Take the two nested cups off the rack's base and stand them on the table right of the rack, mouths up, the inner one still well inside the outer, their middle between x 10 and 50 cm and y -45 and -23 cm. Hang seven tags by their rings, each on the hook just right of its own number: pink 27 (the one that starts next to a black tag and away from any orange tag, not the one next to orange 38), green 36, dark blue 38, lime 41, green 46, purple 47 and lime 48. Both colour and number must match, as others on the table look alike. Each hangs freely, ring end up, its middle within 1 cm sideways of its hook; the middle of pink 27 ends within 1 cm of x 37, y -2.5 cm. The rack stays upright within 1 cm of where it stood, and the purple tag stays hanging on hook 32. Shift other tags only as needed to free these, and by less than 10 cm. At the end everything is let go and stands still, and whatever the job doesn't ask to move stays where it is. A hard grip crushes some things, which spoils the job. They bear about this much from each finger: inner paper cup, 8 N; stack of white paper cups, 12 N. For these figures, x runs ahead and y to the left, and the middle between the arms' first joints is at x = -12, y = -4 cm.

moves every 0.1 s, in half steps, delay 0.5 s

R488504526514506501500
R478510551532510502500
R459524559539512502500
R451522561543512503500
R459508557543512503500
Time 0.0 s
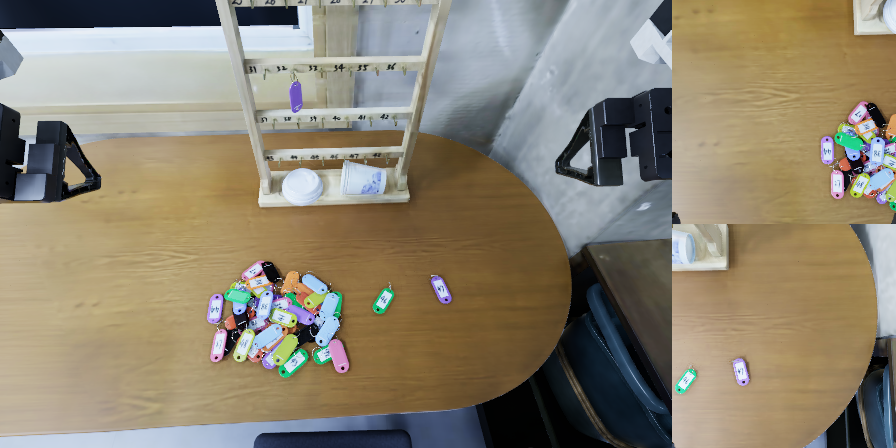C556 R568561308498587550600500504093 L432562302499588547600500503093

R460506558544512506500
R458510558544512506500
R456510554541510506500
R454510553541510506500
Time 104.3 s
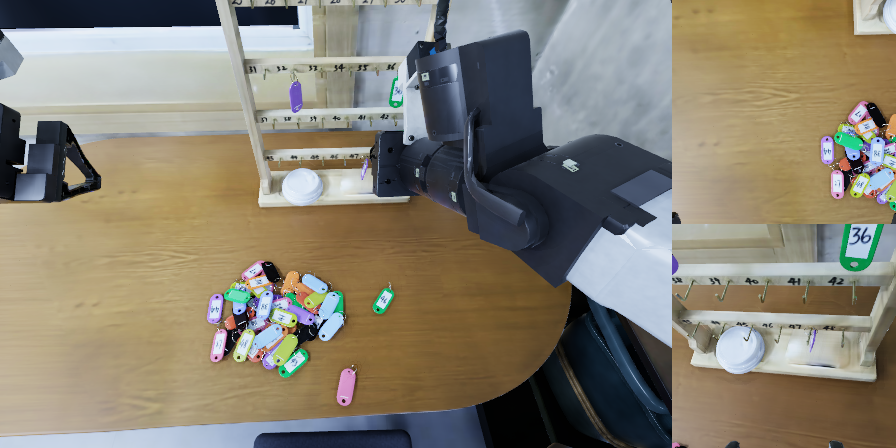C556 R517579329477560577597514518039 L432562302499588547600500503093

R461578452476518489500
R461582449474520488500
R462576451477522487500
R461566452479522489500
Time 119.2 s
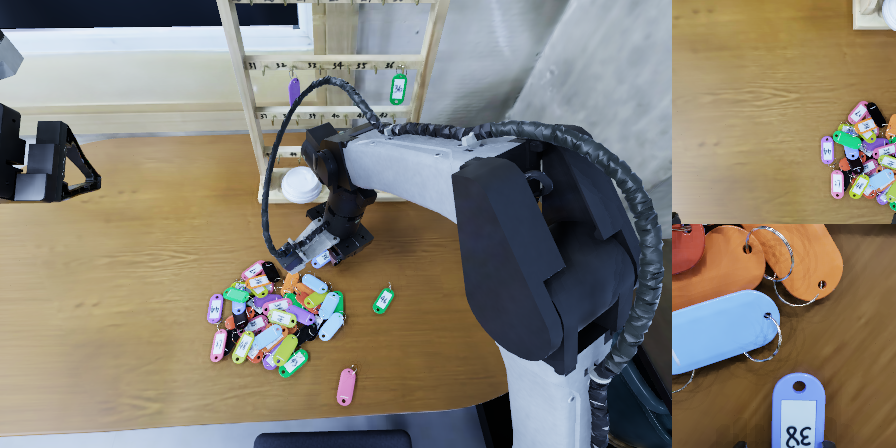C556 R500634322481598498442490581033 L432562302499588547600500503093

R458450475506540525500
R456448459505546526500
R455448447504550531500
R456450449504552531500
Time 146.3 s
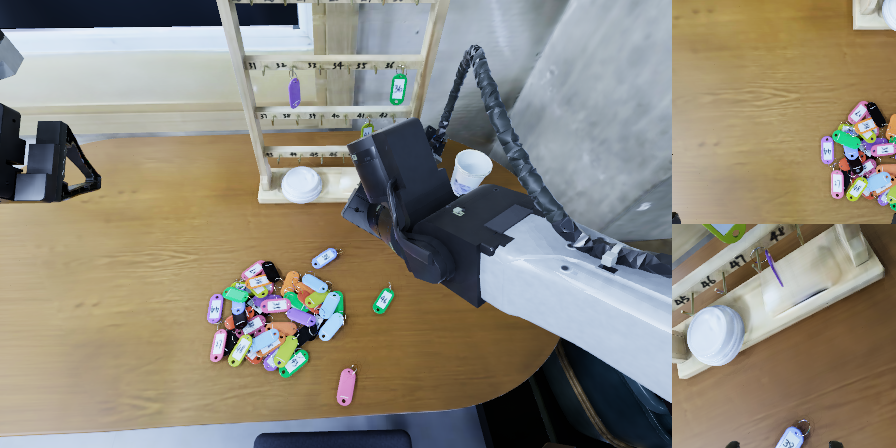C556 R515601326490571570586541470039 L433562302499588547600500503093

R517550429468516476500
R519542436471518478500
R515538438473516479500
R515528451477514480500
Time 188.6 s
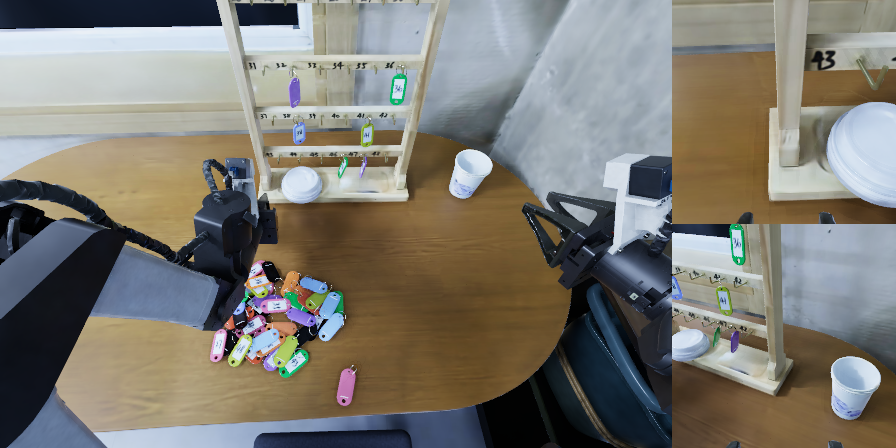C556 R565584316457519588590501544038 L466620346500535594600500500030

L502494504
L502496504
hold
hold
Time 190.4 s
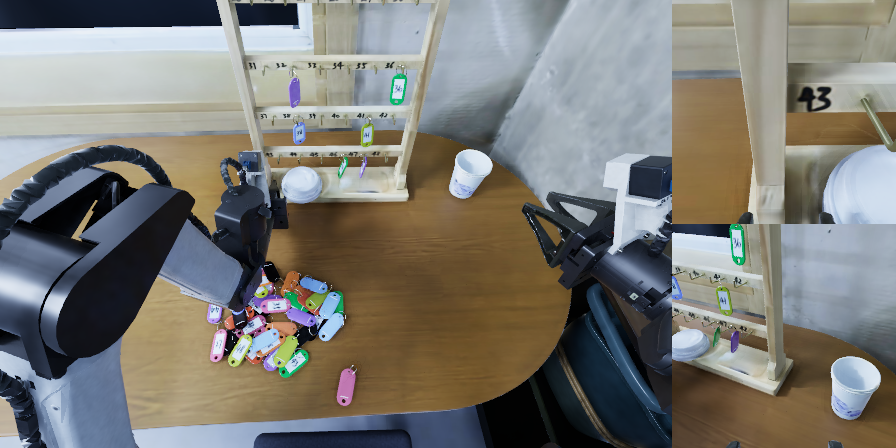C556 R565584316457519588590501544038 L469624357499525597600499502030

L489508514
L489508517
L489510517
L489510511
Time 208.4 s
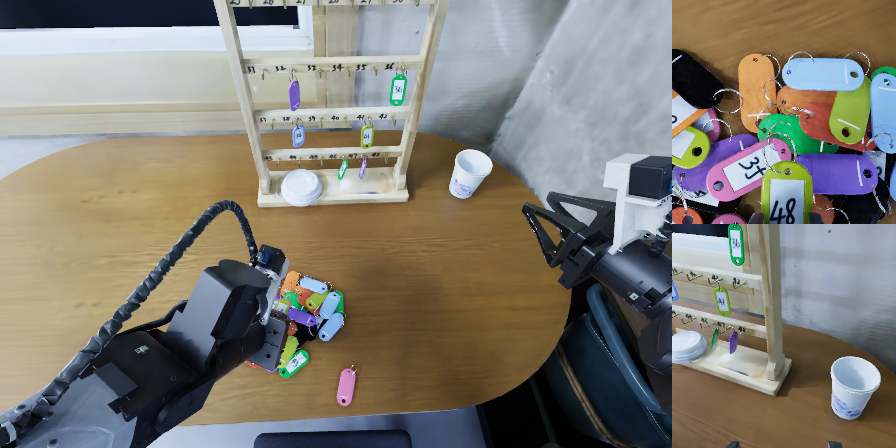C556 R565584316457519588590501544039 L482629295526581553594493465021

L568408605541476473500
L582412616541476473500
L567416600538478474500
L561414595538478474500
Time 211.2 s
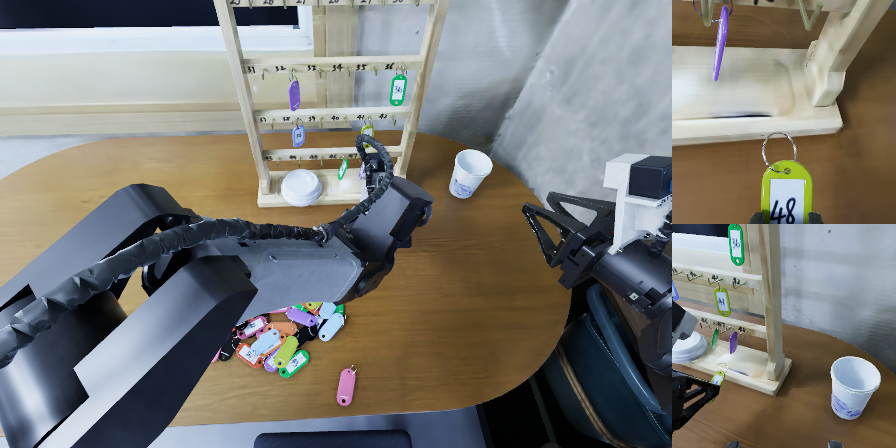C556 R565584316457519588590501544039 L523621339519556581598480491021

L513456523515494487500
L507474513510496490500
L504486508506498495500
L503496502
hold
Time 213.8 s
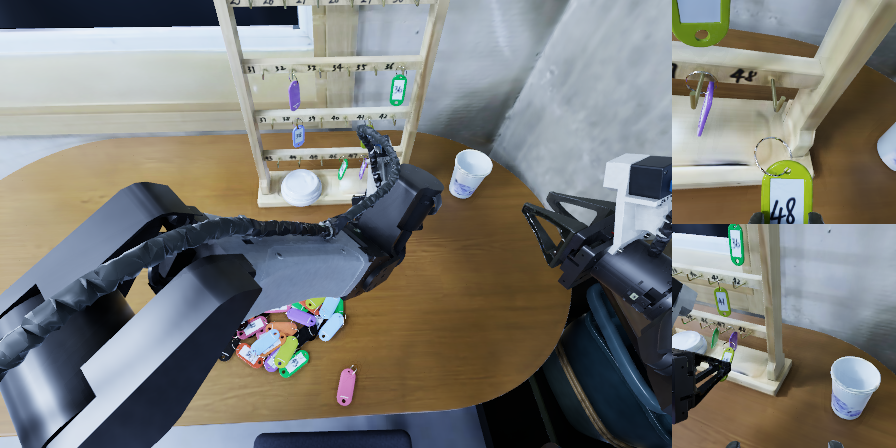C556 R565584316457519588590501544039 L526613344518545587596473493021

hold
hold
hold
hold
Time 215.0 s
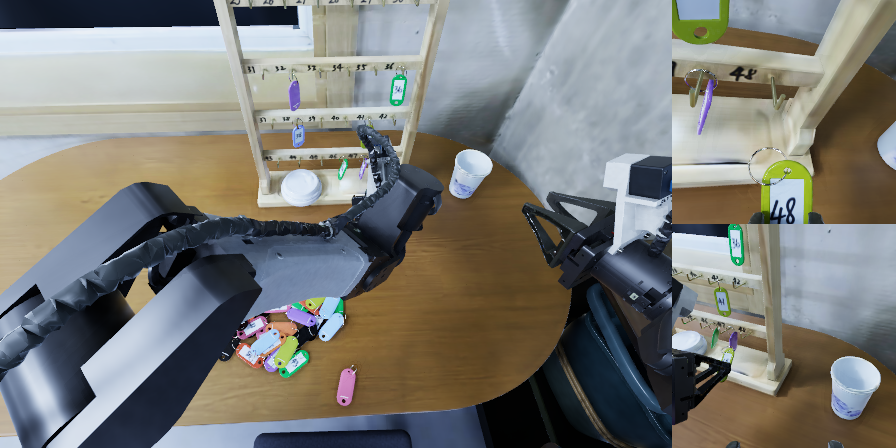C556 R565584316457519588590501544039 L526613344519546587596473493021

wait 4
L498492506498500503500
L494482511496500505500
L501470521
L508458529501500498500
L507464530
L499482527
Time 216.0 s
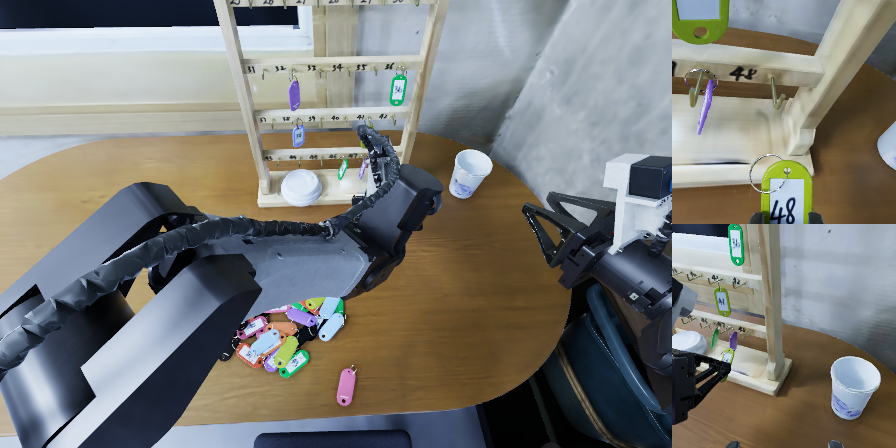C556 R565584316457519588590501544039 L526613344518546587596474493021

L492496527
L491502528500496500500
L492496529
L492490524
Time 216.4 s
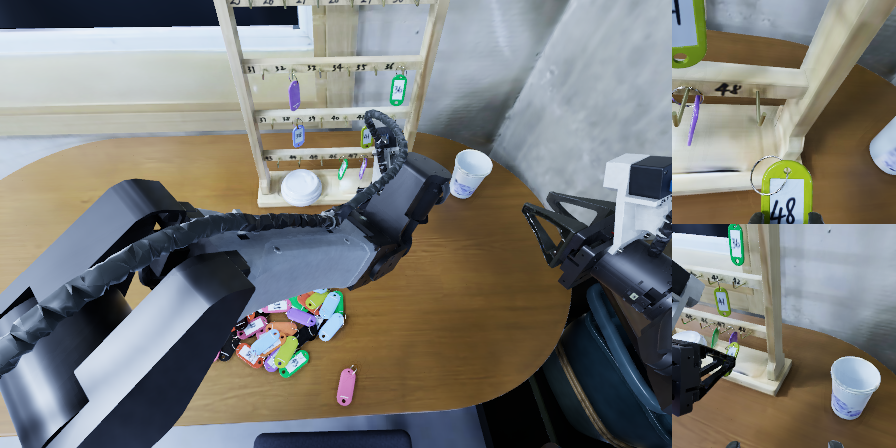C556 R565584316457519588590501544039 L529608346520546587596474492021

L493488519
L491486515
L493486515
L492486514
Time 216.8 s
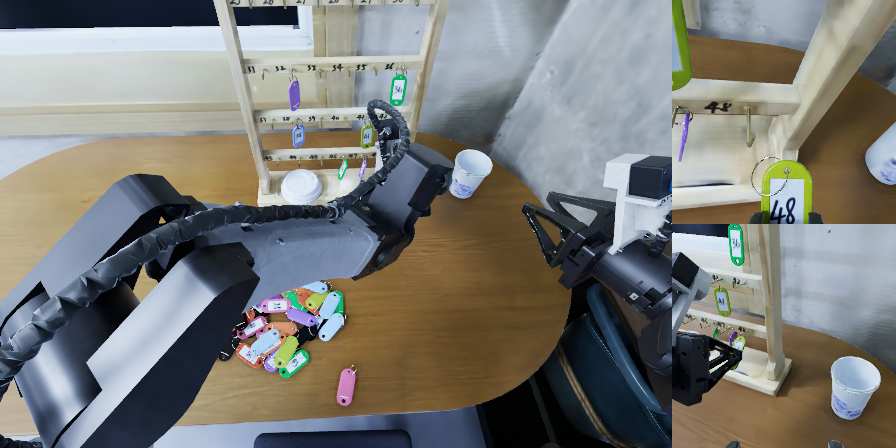C556 R565584316457519588590501544039 L529609348519547586596474492021

L492486514
L493490512
L495494509
L499496504
hold
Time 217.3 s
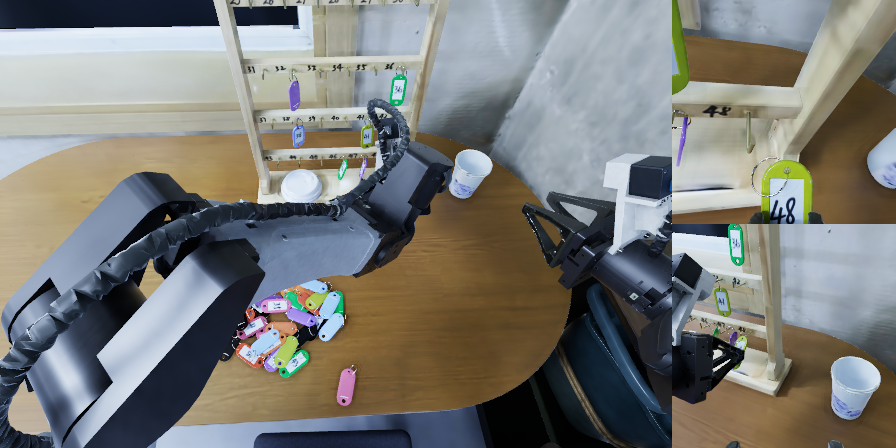C556 R565584316457519588590501544039 L529609349519547586596474493021

hold
hold
L498502470496502499500
L497502442490502500500
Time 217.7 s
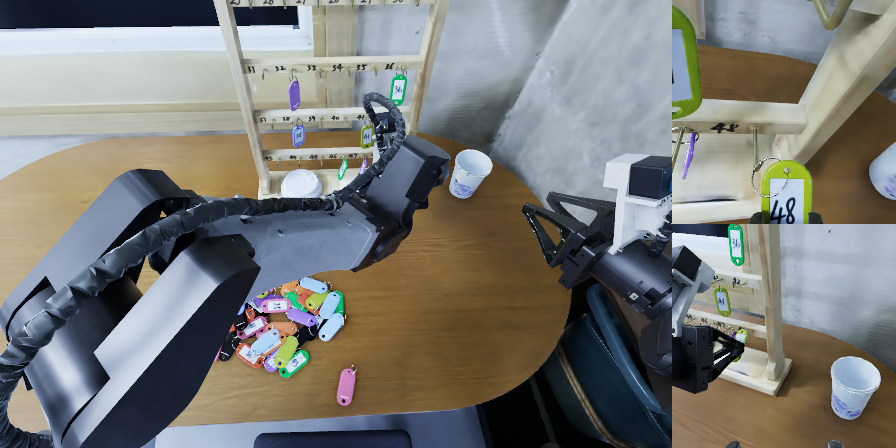C556 R565584316457519588590501544039 L528608351518546587596473494021

L491510430475504496500
L488504427463504489500
L490490434457506480500
L488490437453504476500
L489490439450504474500
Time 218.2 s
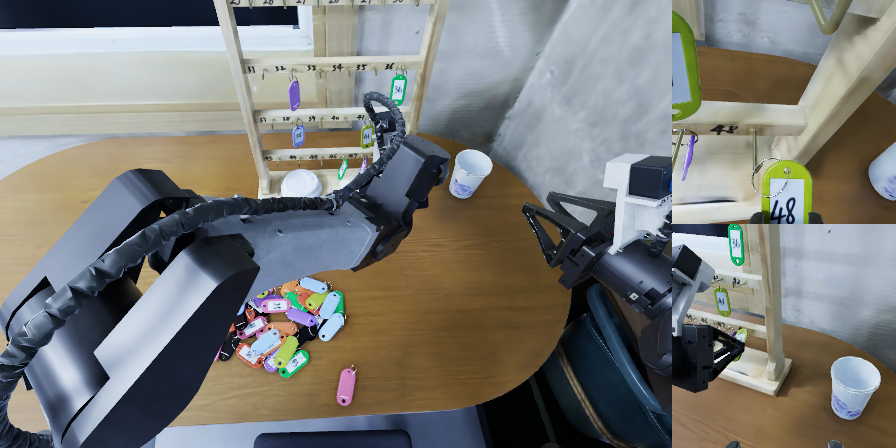C556 R565584316457519588590501544039 L528609350518547586596474494021

L486488443448504475500
L486486446452502478500
L490482447456502479500
L492482451463502482500
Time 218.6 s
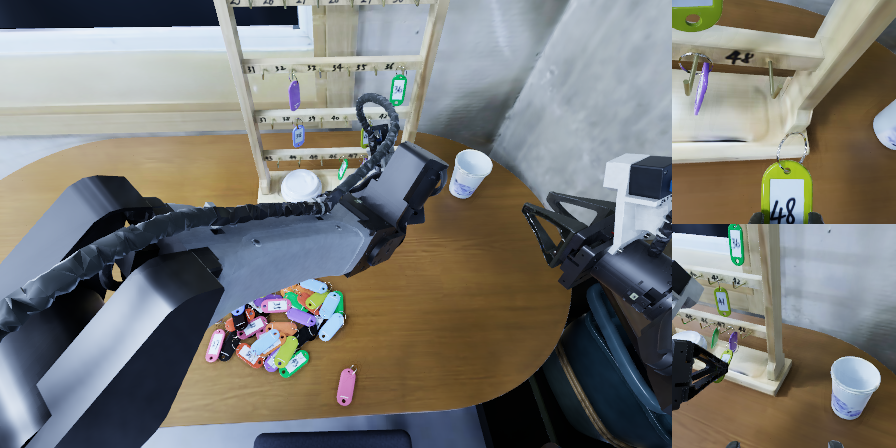C556 R565584316457519588590501544039 L526612340523562575595469496021

L495480461474502485500
L493476467477500487500
L495472471480500487500
L495468471478500486500
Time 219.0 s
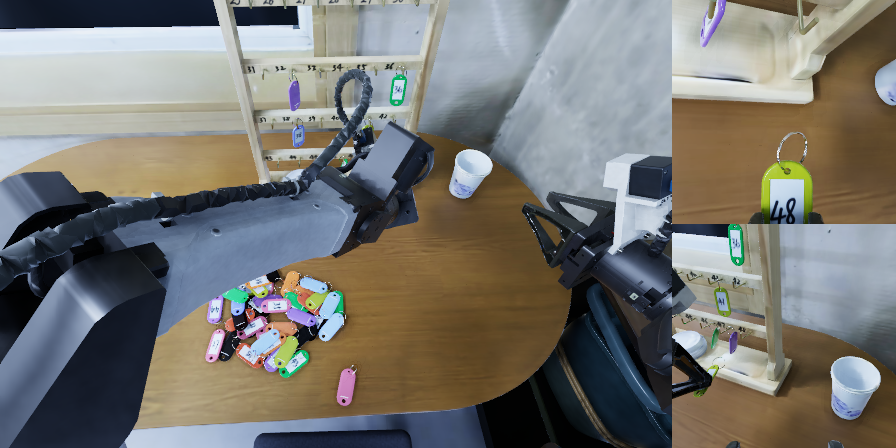C556 R565584316457519588590501544039 L524613336529575560592462503021

L493470470478500486500
L494470472481500488500
L496470479489498491500
L497470485495498494500
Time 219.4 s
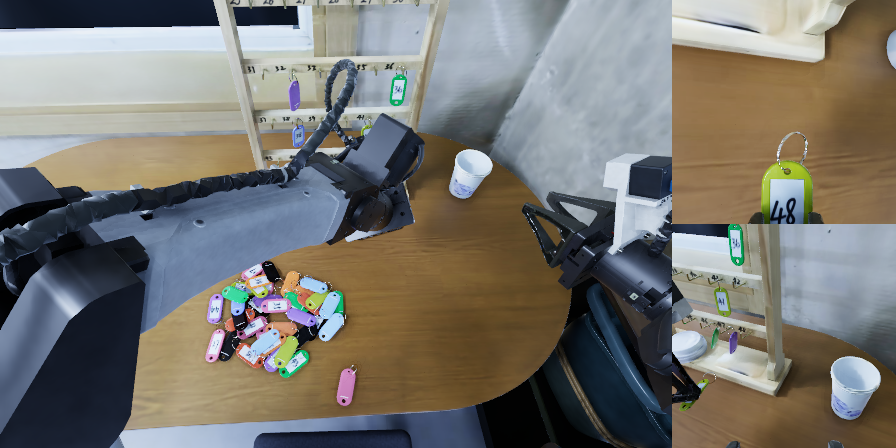C556 R565584316457519588590501544039 L524615331534581547590458508021

L499470489499498494500
L497470490499498494500
L498470493502498494500
L496472495
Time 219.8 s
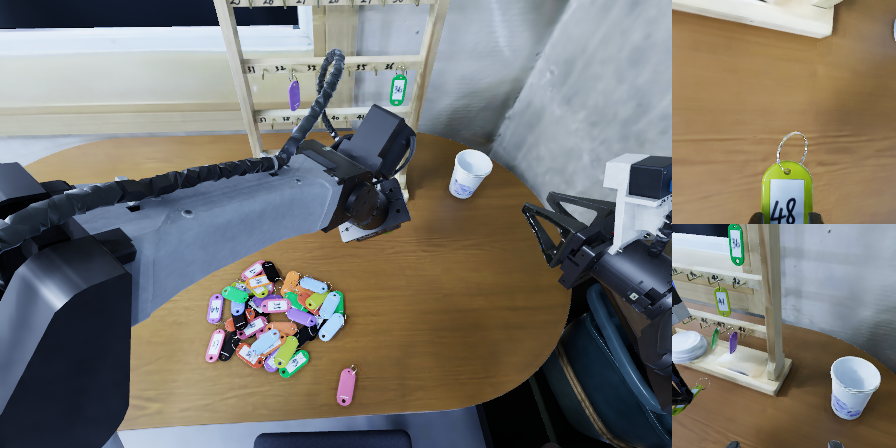C556 R565584316457519588590501544039 L523615328537585538589456512021

L497480498
L497496498
L497510498
L497512498
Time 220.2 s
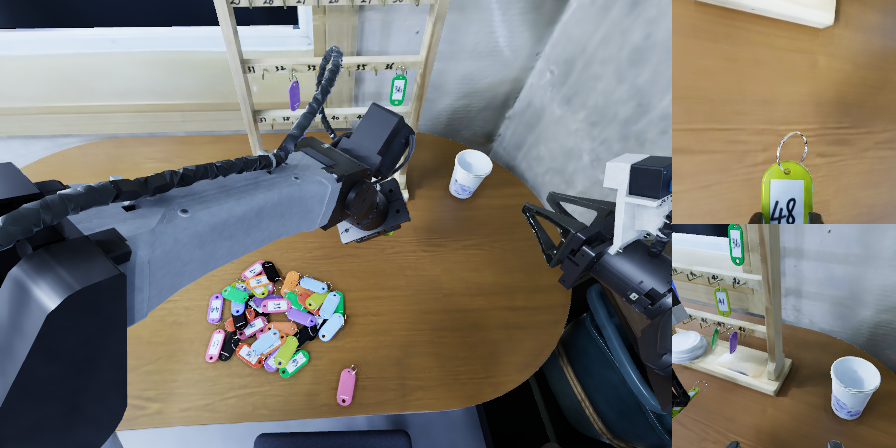C556 R565584316457519588590501544039 L523613327538585536588455513021

L497512498
L497512498
L497512498
L497512498
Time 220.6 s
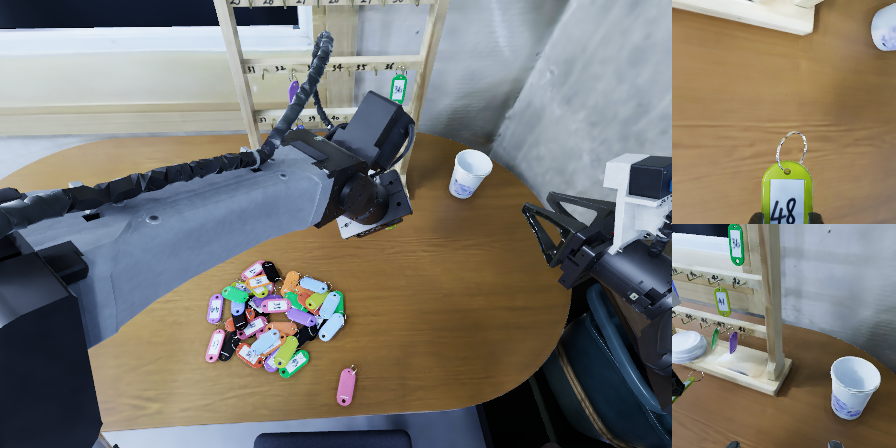C556 R565584316457519588590501544039 L523609327540583538587452512021

L498510499
L500506500
L502504501
L502504501
L502504501
L502504501
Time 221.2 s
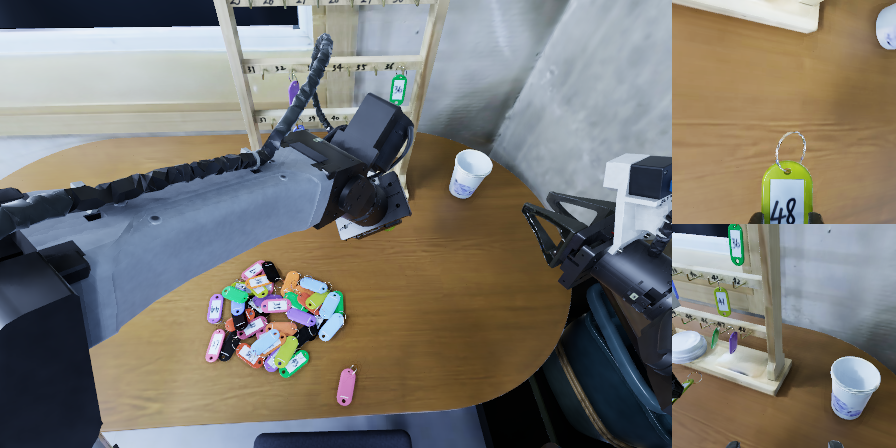C556 R565584316457519588590501544039 L523610327540583538587453513021

L502504501
L497506488485500496500
L494508472469502491500
L488508460456504489500
L489504456450506487500
L492500448447508487500
L494500442445510486500
L492502435443510489500
L488504430442510490500
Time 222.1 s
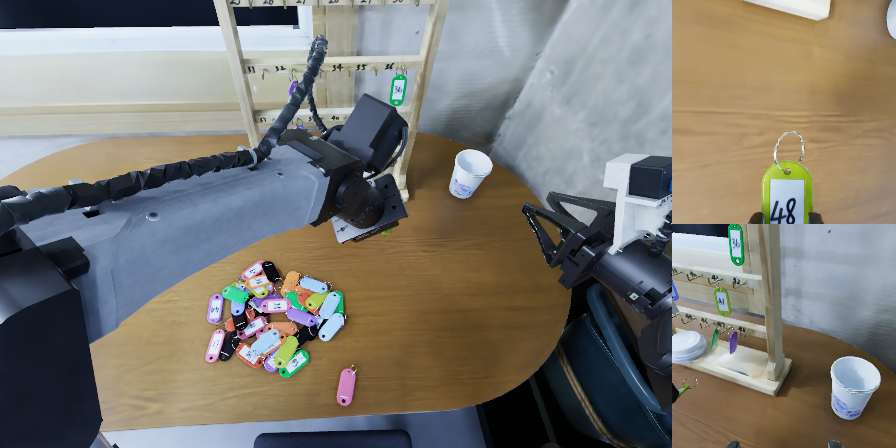C556 R565584316457519588590501544039 L521611325541586532586452516021

L487502429443512492500
L486500426443514492500
L483500424445518493500
L480500421444520494500
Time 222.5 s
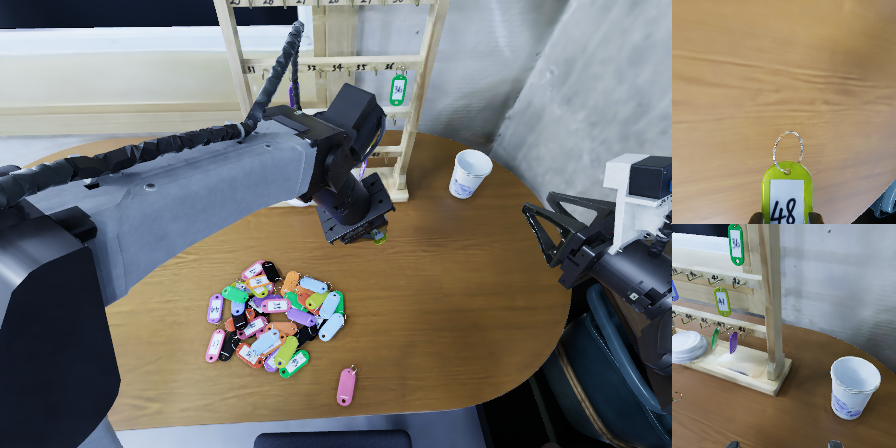C556 R565584316457519588590501544039 L519612320547588510584452527021

L475500415444524500500
L470500411446528504500
L467502412457534510500
L466504413465540516500
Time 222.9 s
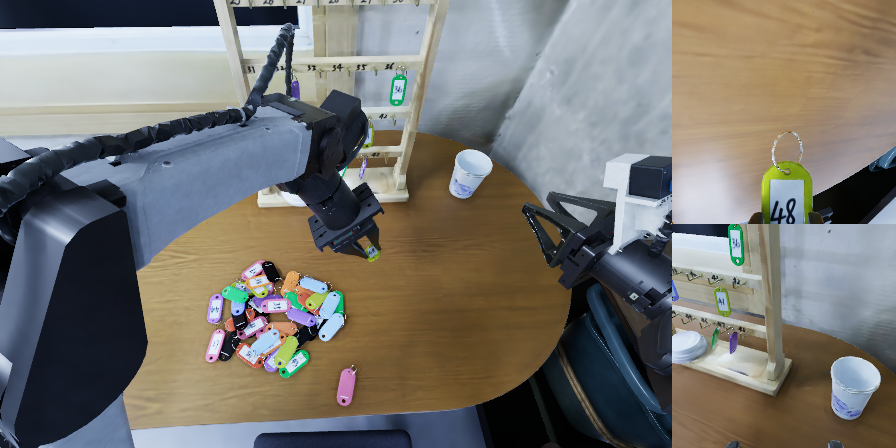C556 R565584316457519588590501544039 L516614312550585483583458537021

L467502424480544520500
L467504434490548523500
L473502444499552524500
L474502452506552525500
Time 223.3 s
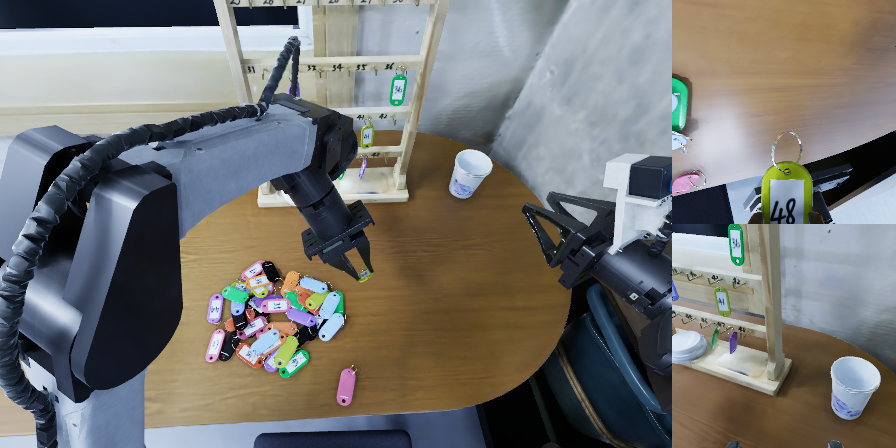C556 R565584316457519588590501544039 L513616304546580462587467536021

L474502465512552524500
L472500471514550524500
L473496482517548523500
L476492489520548520500
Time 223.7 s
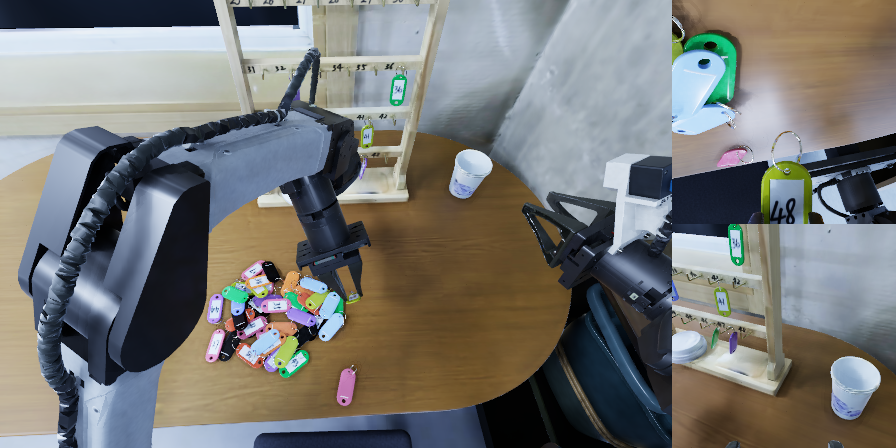C556 R565584316457519588590501544039 L509618296531580449595477521021

L480488497523548520500
L482484504527548518500
L486480515529548515500
L490478523531548512500
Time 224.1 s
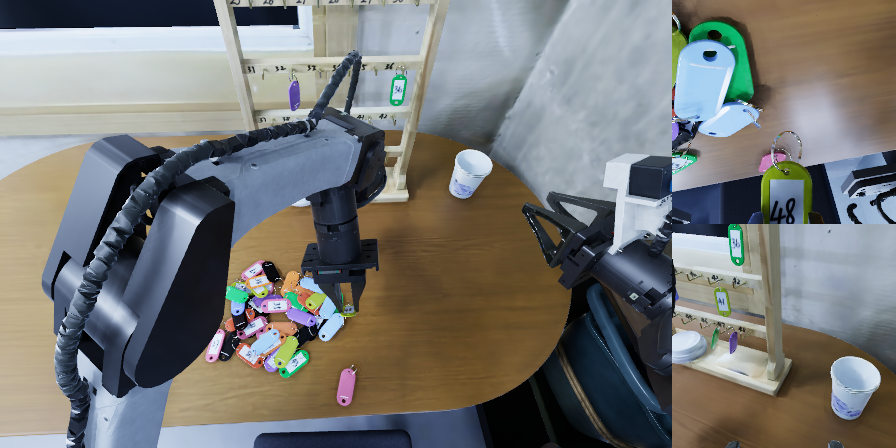C556 R565584316457519588590501544039 L507621292509588453599486493021

L496472538537548508500
L502468547540546503500
L508462559544544499500
L511458567546542495500
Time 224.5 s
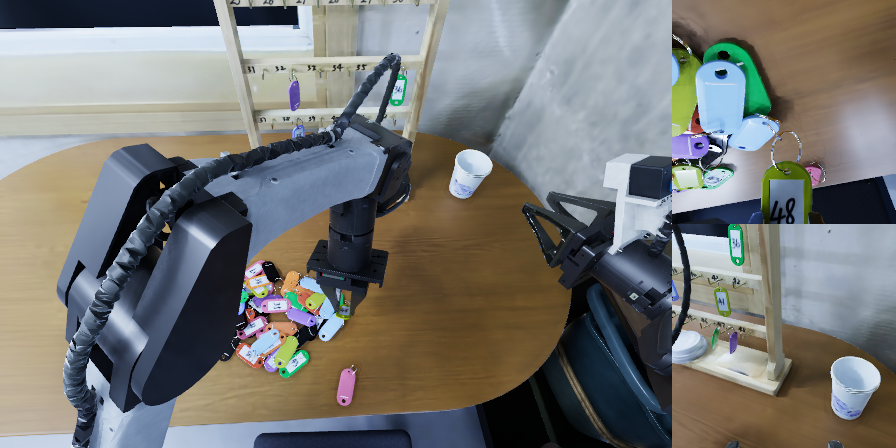C556 R565584316457519588590501544039 L505622293492593463596496471021

L515454575550540491500
L519454580553536488500
L520454581552534485500
L522456583551534483500
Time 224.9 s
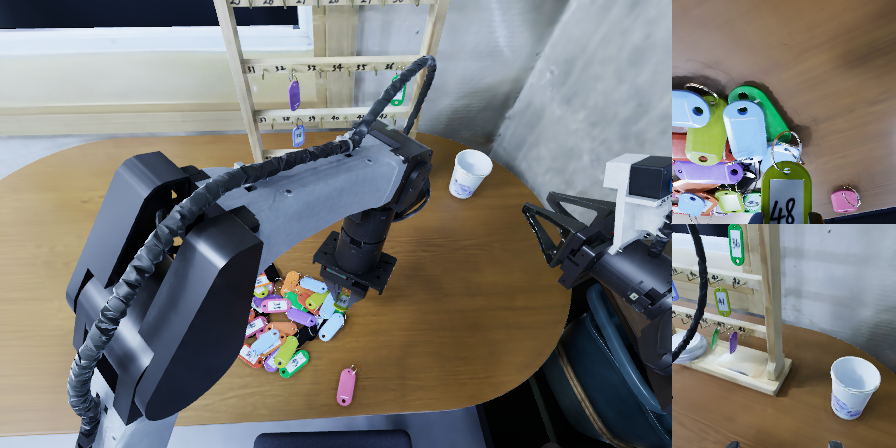C556 R565584316457519588590501544039 L505623297484596478589504454021

L524456584552532482500
L525454585553530480500
L523450588554528476500
L526444591555528474500
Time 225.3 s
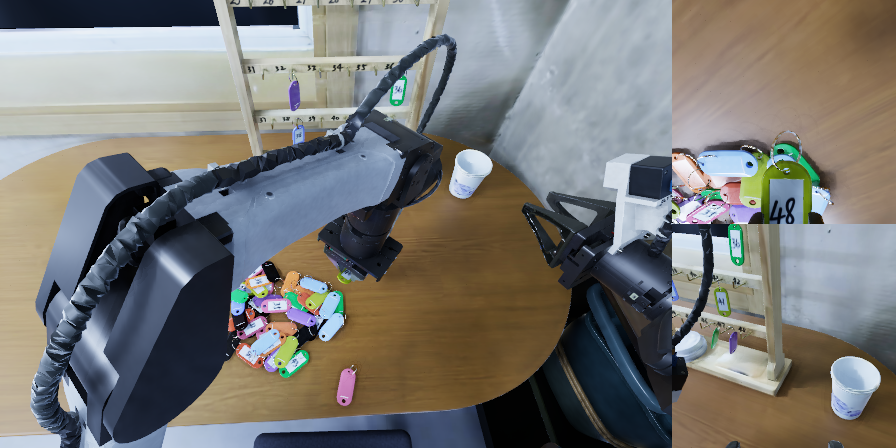C556 R565584316457519588590501544039 L508620308488599503580512441021

L529442590556528473500
L533438588558528471500
L532436586556530470500
L535432582554530469500
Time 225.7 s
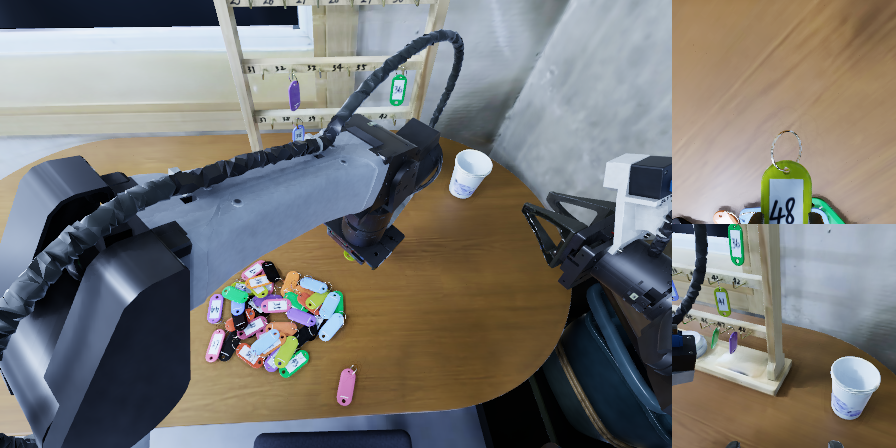C556 R565584316457519588590501544039 L511618319499596527571519432021

L534434564544524473500
L534434557542522475500
L533434548540522475500
L529436545537520475500
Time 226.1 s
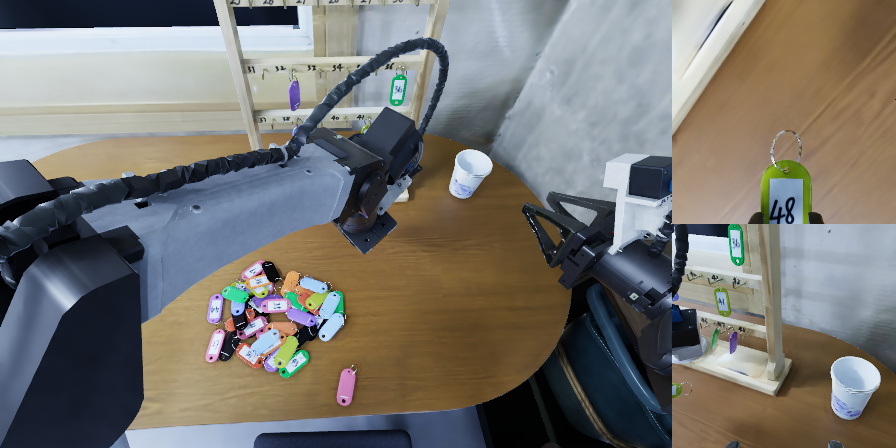C556 R565584316457519588590501544039 L512617330514588545565526429021

L523438538533516477500
L520442533529514479500
L518448526525512484500
L512454524521512486500
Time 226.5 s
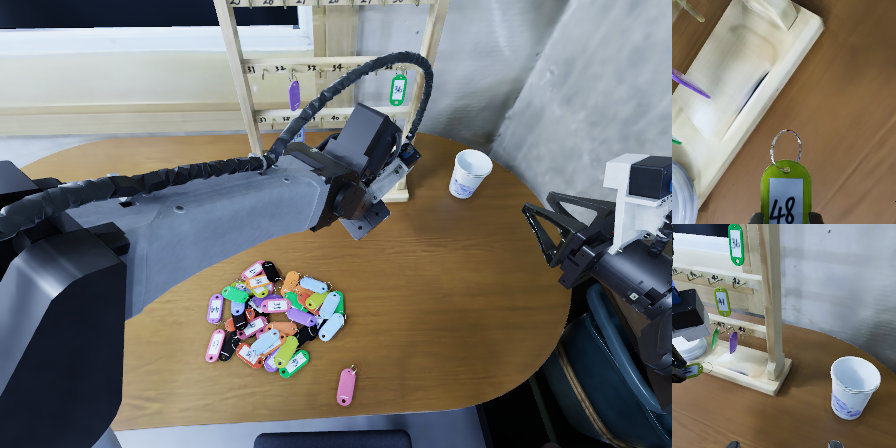C556 R565584316457519588590501544039 L514615337526579556561531428021

L509458525521510486500
L506464522520510487500
L507468518517508488500
L510466513515508491500
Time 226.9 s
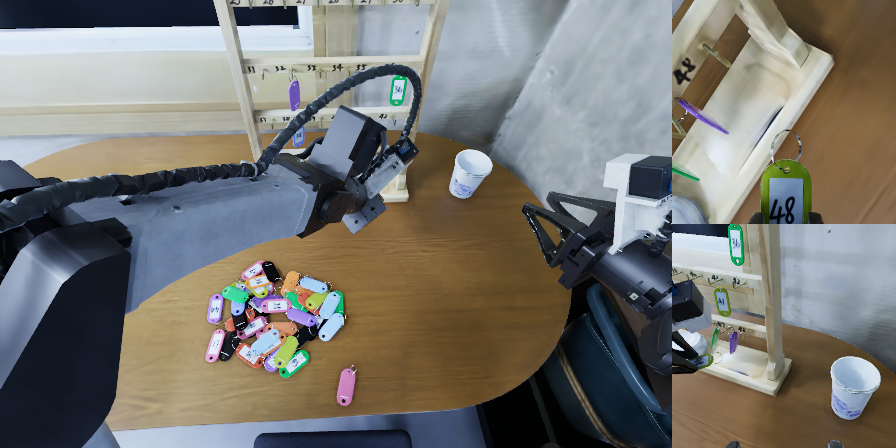C556 R565584316457519588590501544039 L515614341533572560560533427021

L513464510513506493500
L512466507510506493500
L511468506510504493500
L511468506510504493500
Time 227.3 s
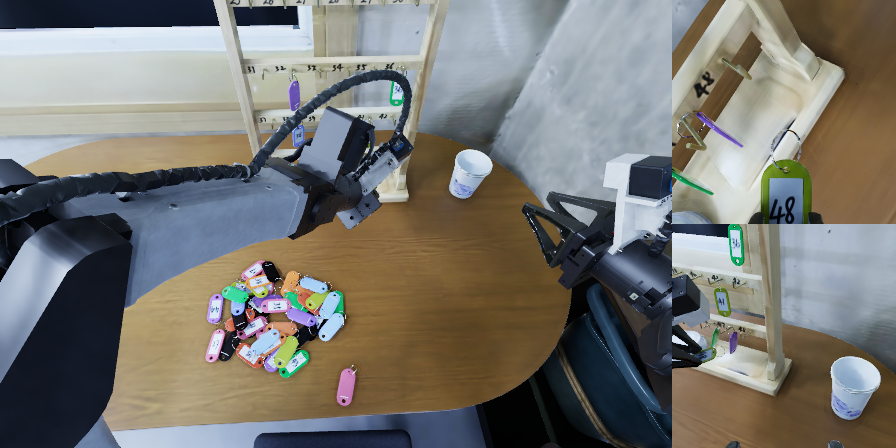C556 R565584316457519588590501544039 L514613344537568563559535427021

L508472506509502495500
L506476502506502495500
L504480501
L503486500
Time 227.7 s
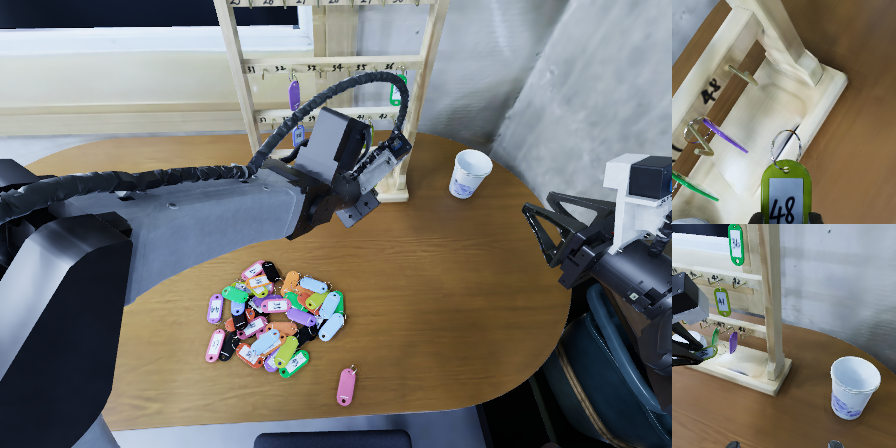C556 R565584316457519588590501544039 L515613345539566564559535427021

L500494500
hold
L498504499
L498504499
